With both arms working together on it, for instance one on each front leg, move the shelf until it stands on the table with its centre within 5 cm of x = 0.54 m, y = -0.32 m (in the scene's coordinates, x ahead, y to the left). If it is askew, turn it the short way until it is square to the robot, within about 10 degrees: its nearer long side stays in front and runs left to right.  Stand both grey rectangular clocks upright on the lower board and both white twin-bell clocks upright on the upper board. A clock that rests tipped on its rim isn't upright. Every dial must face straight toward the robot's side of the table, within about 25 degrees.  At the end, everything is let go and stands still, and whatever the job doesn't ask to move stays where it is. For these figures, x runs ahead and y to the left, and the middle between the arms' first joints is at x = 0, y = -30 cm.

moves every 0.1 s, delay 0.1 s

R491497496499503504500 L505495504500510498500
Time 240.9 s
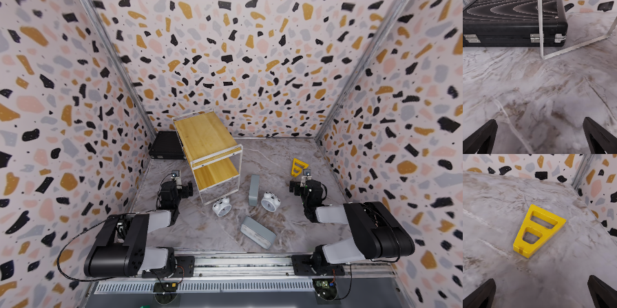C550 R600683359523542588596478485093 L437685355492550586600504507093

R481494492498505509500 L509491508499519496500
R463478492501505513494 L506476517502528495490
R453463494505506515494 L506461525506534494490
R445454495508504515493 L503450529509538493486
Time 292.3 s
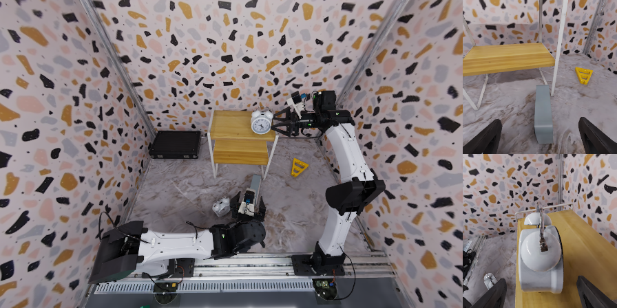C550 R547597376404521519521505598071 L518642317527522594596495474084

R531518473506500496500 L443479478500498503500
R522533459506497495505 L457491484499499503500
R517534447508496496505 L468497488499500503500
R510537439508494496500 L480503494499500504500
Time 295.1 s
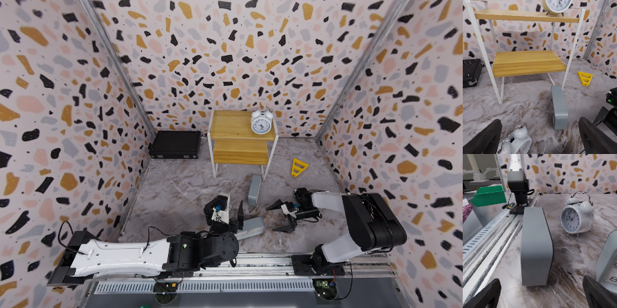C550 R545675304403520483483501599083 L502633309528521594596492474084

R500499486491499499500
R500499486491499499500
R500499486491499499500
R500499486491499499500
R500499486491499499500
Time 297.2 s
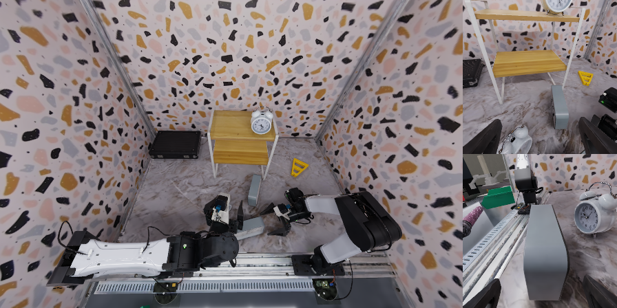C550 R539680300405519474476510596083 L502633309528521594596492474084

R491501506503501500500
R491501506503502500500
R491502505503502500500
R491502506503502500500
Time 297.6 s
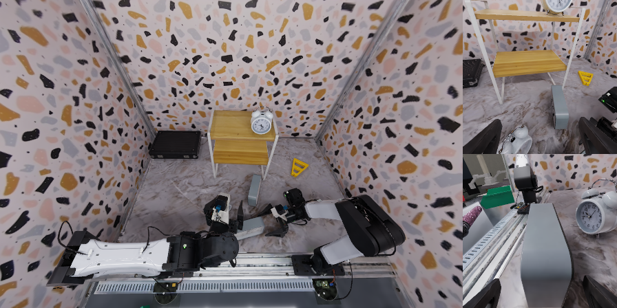C550 R537681299405519474476511596083 L502633309528521594596492474084

R490502508504502500500
R490502508504502500500
R490503506504502499500
R490504506504503499500
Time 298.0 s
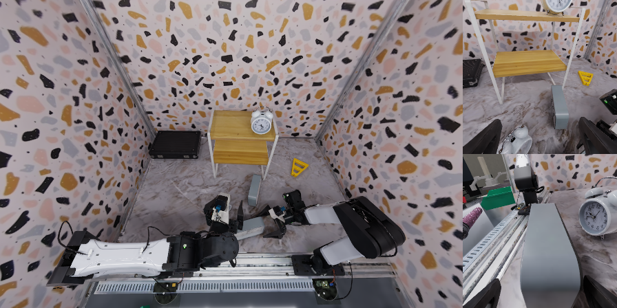C550 R535681298405518473475511596083 L502633309528521594596492474084

R491505507503503499500
R492505507503503499500
R493503508504503499500
R493502506504502500500
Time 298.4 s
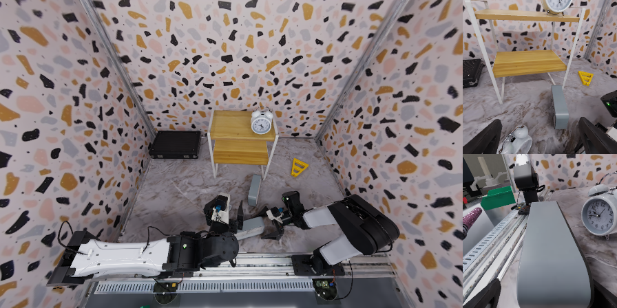C550 R533683297406518473475512596083 L502633309528521594596492474084

R495502505504502500500
R497502505503502499500
R498500506504502499500
R499500506504502499500
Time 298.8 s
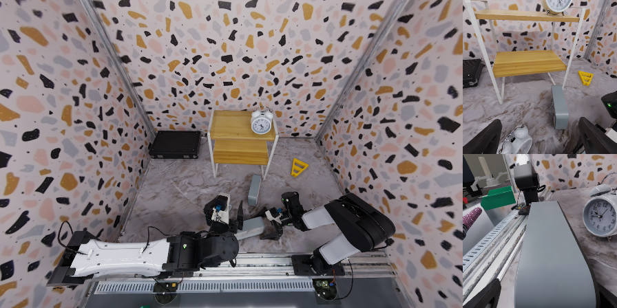C550 R532683297406518472474512596083 L502633309528521594596492474084

R498500506504502499500
R498499507504502500500
R498499507505502500500
R498499507505502500500
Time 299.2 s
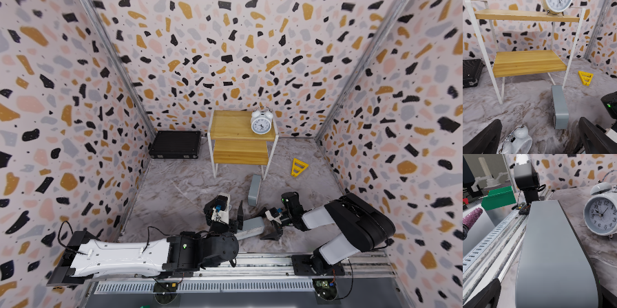C550 R532684297406518472474514596083 L502633309528521594596492474084

R498499507505502500500
R498499507505502500500
R498499507505502500500
R498499507505502500500
R498499507505502500500
R498499506504502500500
R499499505503502500500
R499500503
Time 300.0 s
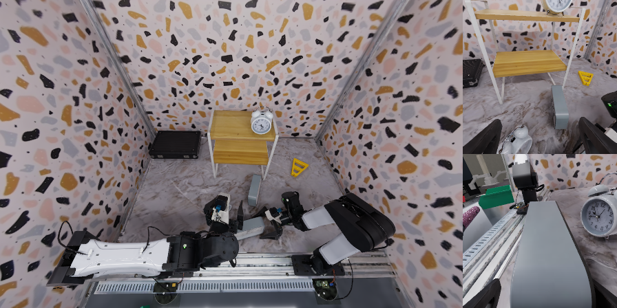C550 R531683298405519474475510596083 L502633309528521594596492474084

hold
hold
hold
hold
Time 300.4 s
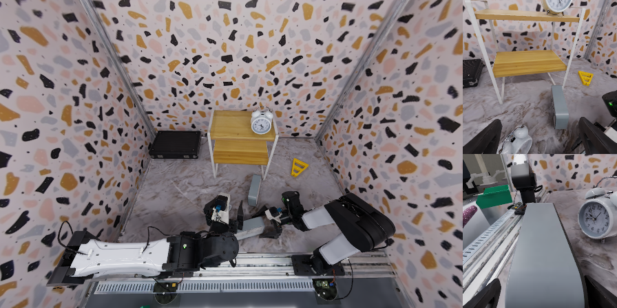C550 R531683299405519475476509597083 L502633309528521594596492474084

hold
hold
hold
hold
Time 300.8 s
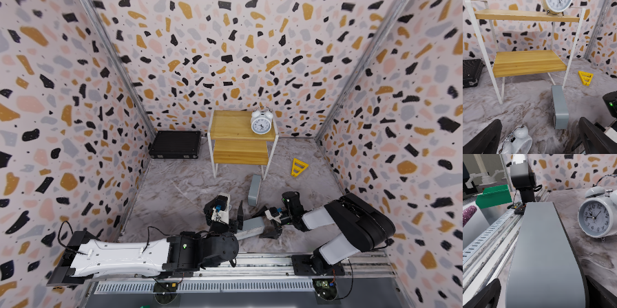C550 R531683299405519475476509597083 L502633309528521594596492474084

R500500500500500500460
R500500500500500500460
R500500500500500500462
R500500500500500500482
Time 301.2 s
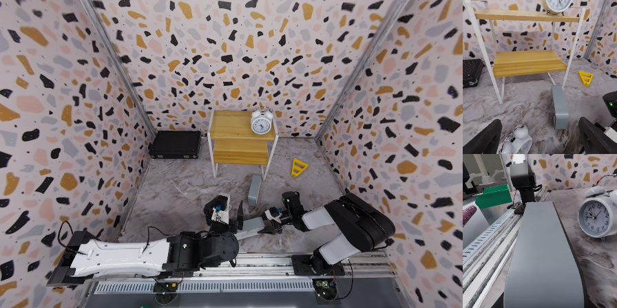C550 R531683299405519475476509597043 L502633309528521594596492474084

R500500500500500500484
R500500500500500500485
R500500500500500500485
R502494497497500498490
R503487495493500497490
R503476494493500497490
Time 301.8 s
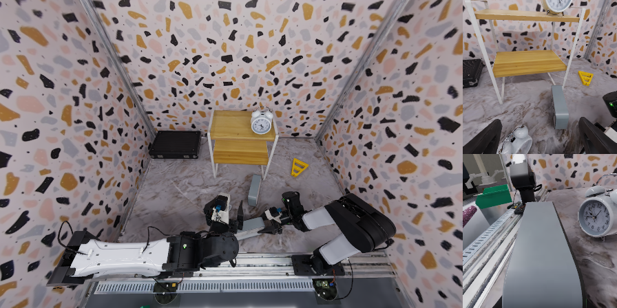C550 R532683298405520475477511597042 L502633309528521594596492474084

R501467496495499499490
R508458505496504501490
R516453512496509502490
R530448523496517503490
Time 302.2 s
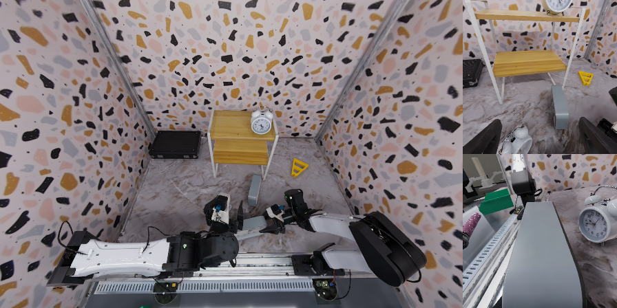C550 R533674298405522478480514597042 L502633309528521594596492474084

R538444532497523504490
R544443536498525505490
R546444535500524506490
R548448536501524506490 L510507503500500498500
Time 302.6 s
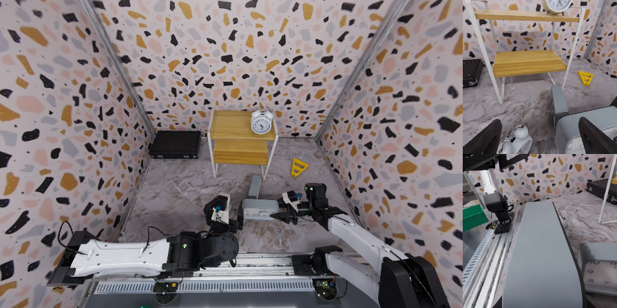C550 R546660311403521507510513599042 L502633309528521594596492474084

R550451537503523505490 L519513505500501495500
R552455540504522503490 L531531509501501496500
R553457543505521502490 L537547512
R553463547505519501490 L541556515500502498500
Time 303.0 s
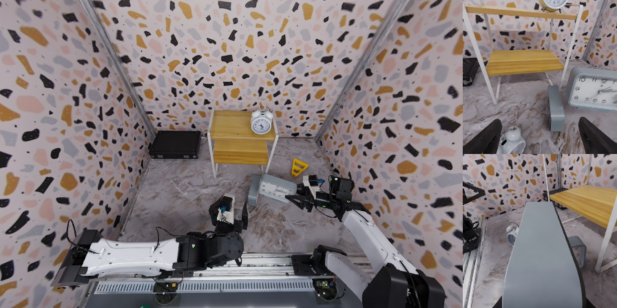C550 R563648326410521537540513591042 L507639311527520594596491474084

R553467550505517500490 L542556516500503495500
R546469557505512499490 L540552516500503493500
R541469563506509498490 L538550516500503492500
R524472559506502498490 L532542516500503492500
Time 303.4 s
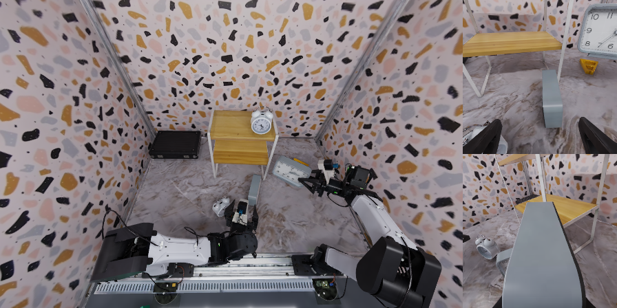C550 R579643343418521553556515581042 L519660316526522594597496475084

R511474554507498499490 L526536516500503492500
R500477541507495500490 L519526513500502493500
R493479531507493500490 L515520511501502494500
R495480517507495500490 L511511507500502496500
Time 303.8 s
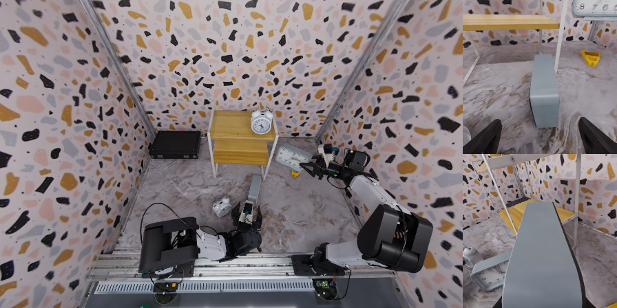C550 R583641360418522553556515581042 L524674321526522594597495475084

R498480509508497500490 L508505504500502497500
R500481503507498500490 L506501502
R500482502507498500490 L505502501
R500482501507498500490 L504503501
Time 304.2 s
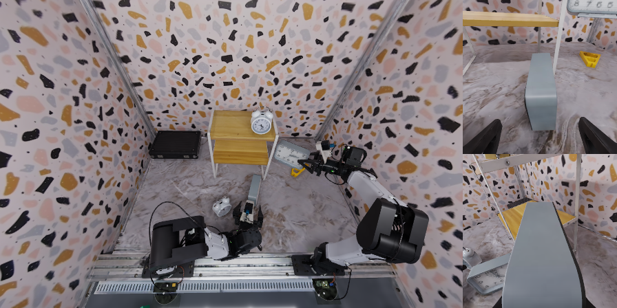C550 R582640363417522552555515582042 L526675322526521594596493475084

R500482501507498500490 L504504501
R500482501507498499490 L503504501
R500483501507498499490 L503504501
R499483501507498500490 L504505501
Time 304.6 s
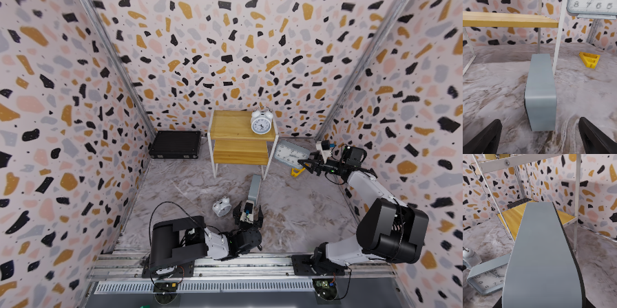C550 R582640363417521552555515582042 L526675322526520594596492475084

R500483501507498500490 L503505501
R500483501507498499490 L503505501
R499483500506498499490 L503505501
R499483500506498500490 L503505501
R499484500506498500490 L503505501
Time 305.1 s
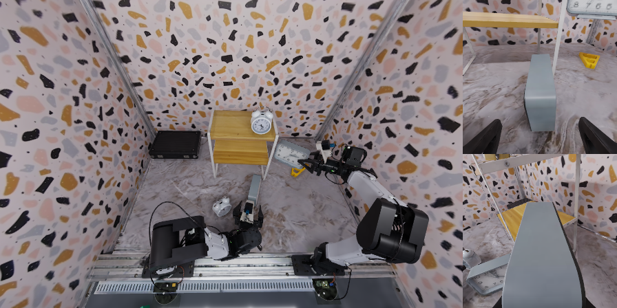C550 R582640363417521552555515582042 L526675322527520594596492474084

R499483500507498499490 L503505501
R499483500507498499490 L502505501
R499483500507498499490 L502505501
R499484500507498499490 L502504501
R499483500507498499490 L502505501
R489480510508493500490 L510509511500503499500
R478477519509489500490 L518514520500505498500
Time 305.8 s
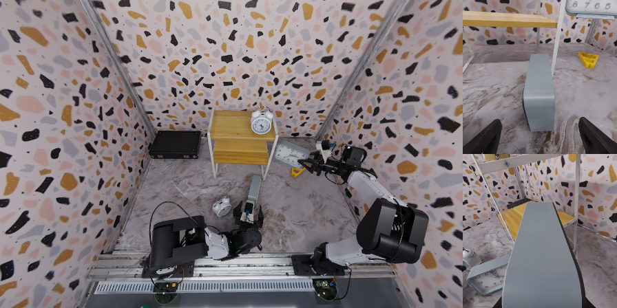C550 R582640363417521552555515582042 L527675322527520594596492474084

R469476528510485500490 L519519528500504499500
R465476529510484500490 L517520530500504499500
R463480526509484500490 L513516525500503499500
R461483523507484501490 L510514521
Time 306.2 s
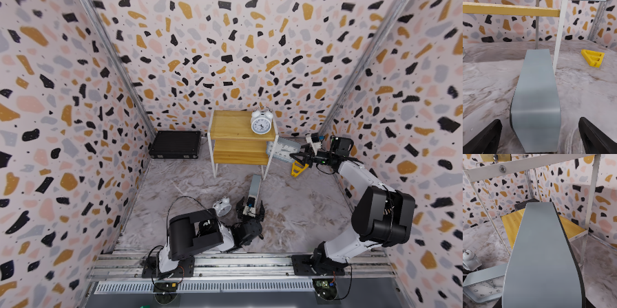C550 R571638373411521540543512590042 L530682332527521594596492474084

R459487519506483502490 L505509510500502499500
R458489516505482502490 L501505503499501500500
R459490513505482502490 L500503499
R459490510506482503490 L500503498
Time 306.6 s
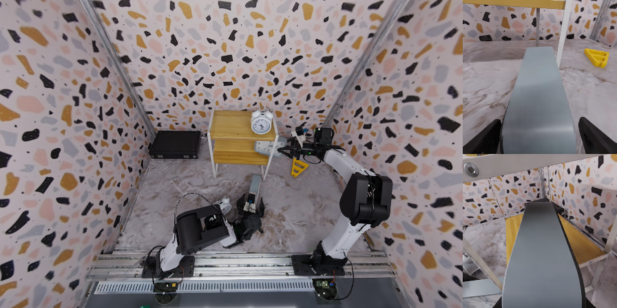C550 R557639381406522526528511595042 L531684335527521594596492474084

R468494506505486503490 L500503498
R477498504504490503490 L500503498
R488498502504494503490 L500503498
R495497501504497503490 L500503498
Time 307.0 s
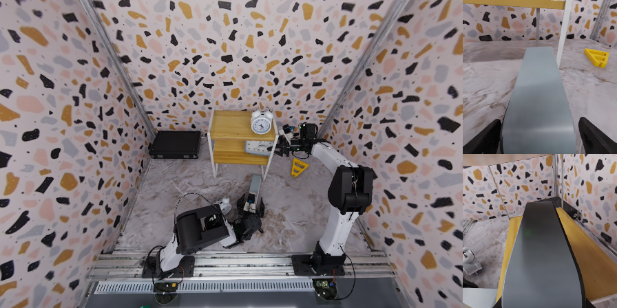C550 R548642384404522516519510598042 L531684335527521594596492474084

R496503501503499503490 L500503499
R496510501502499503490 L500503499
R496514500500499502490 L500502499
R496519499498501500490 L500502499
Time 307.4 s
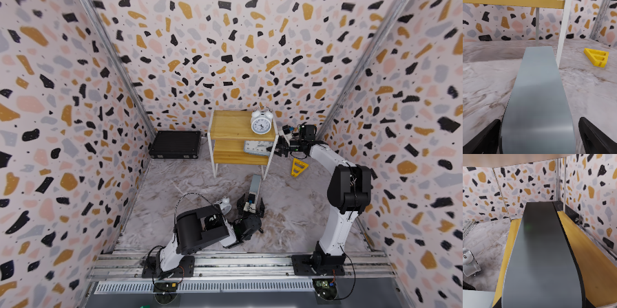C550 R547642384403517515516508598042 L531684335528521594596492473084

R496517499497501498490 L500502499
R497514498497501498490 L500502499
R497507498495501497490 L500502499
R497499498495501497490
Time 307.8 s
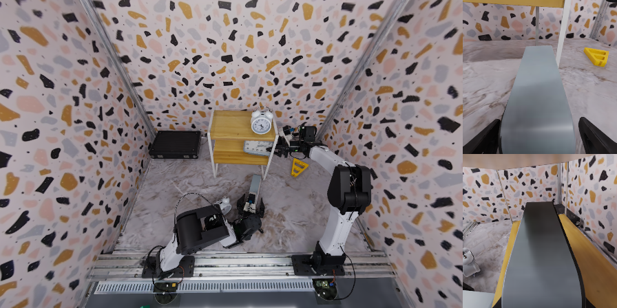C550 R547642384402515514515506599042 L531684335528521594596493473084

R497502499495501497490
R498505499497501498490
R498505499
R498505499
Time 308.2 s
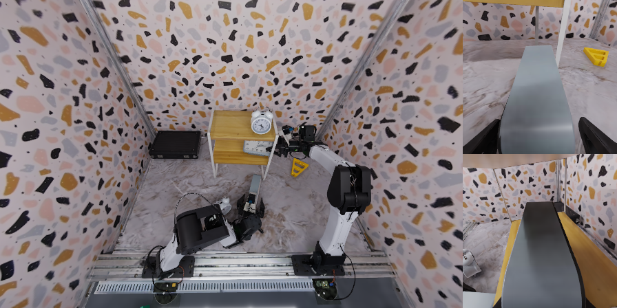C550 R547642384403517515517509598042 L531684335528522594596492473084

R499505499
R498505499
R499505499
R499505499
R499505499
R498505499
R498505499
R499504499
R499505499
R498505499
R498505499
R498505499499500499523 L500500500500500500460
R498504499499500499523 L500500500500500500460
R499504499499500499517 L500500500500500500460
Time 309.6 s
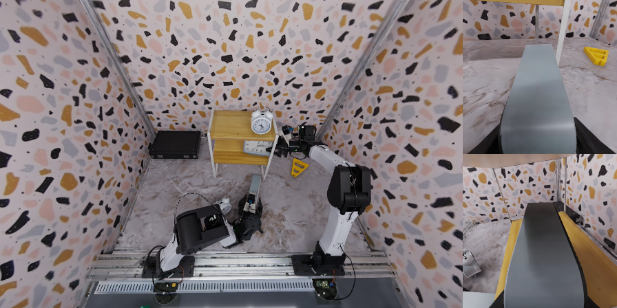C550 R546643384403518515517509598055 L531684335528522593596492473056

L500500500500500500481
R502501500 L500500500500500500485
L500500500500500500485
L500500500500500500485
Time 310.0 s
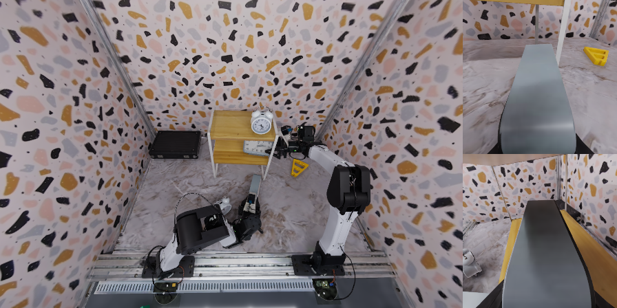C550 R546644383403518515517510598063 L531684335528522593596492473042

L498491499499500503490
L497483498498500506490
L499472498496502508490
R501499501 L502464498495503508490
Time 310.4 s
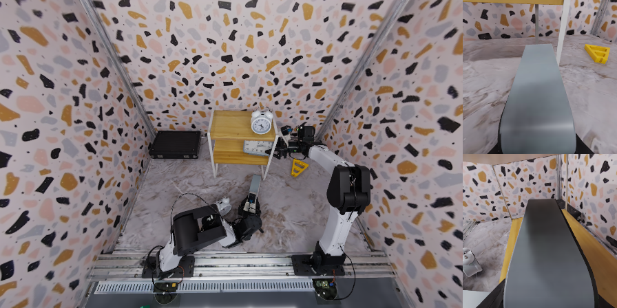C550 R546644383403519515517510598063 L530683334527525593596496473042

L506458498492505507490
L509456498490507507490
R514499499500502500500 L509448497488512507490
R527498496500504500500 L505442496486515507490
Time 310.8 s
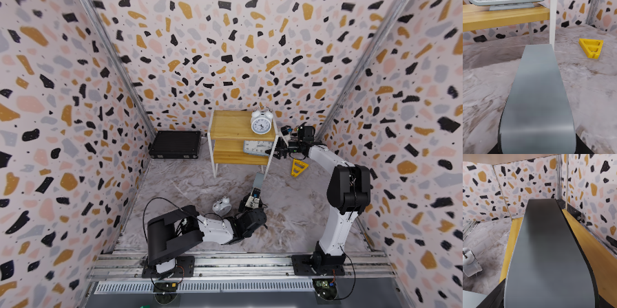C550 R546644383403519515517510598063 L532671332532538587593503465042

R537498494501508498500 L502426496487523503490
R543497492501511497500 L502412495488529498490
R534495479502515493505 L493403494495535492490
R524491469504518489505 L487399492502538488490
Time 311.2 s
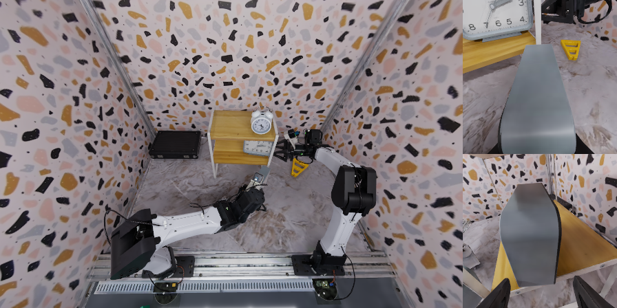C550 R557648382405521523526514596064 L531651333546548575586497449042

R513492455504521487507 L472411488508538486490
R508492453505524487500 L463419486512536484490
R497499451505527488507 L453434483513533484490
R487502452505528490505 L447449480513530486490
